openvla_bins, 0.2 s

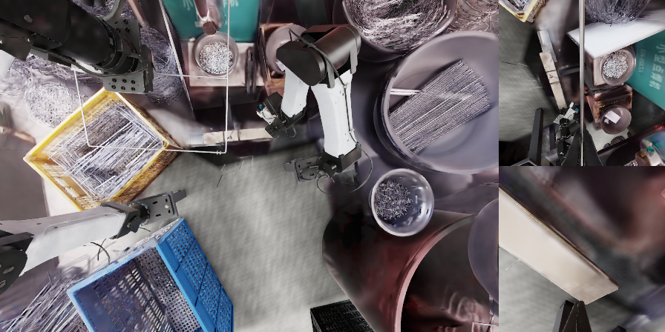R 112 -176 803, -11 -2 99, 68 -73 6, 0. L -202 -193 349, -1 -25 97, 5 -97 -25, 4. Camera 974, 8 -2 -100

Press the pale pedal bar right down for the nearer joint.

127 127 134 128 127 127 0 122 111 122 130 131 110 0
